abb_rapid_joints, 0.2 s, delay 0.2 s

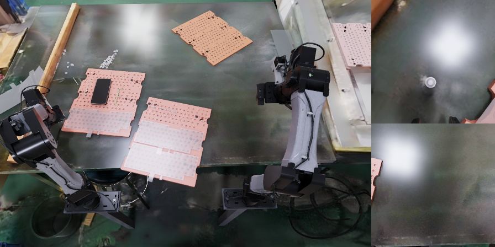R joints -14 76 99 -85 -5 -12, 273 -358 307, 47 -1 -88, -1 -100 0, 92. L joints 31 103 61 -16 0 -2, 365 535 45, 44 27 -86, 53 -85 0, 25. Camera -194 -45 932, 51 -2 -86, -2 -100 1
T_ROB_R: MoveAbsJ [-13.5,76.4,98.8,-84.5,-4.9,-11.6], vmax, fine, tool0;
T_ROB_R: g_MoveTo 92.0;
T_ROB_L: MoveAbsJ [31.2,103.0,61.3,-16.4,0.1,-1.6], vmax, fine, tool0;
T_ROB_L: g_MoveTo 25.1;

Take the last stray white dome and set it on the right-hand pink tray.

T_ROB_L: MoveAbsJ [31.2,104.1,62.3,-15.6,-0.3,-2.0], vmax, fine, tool0;
T_ROB_L: g_MoveTo 25.2;
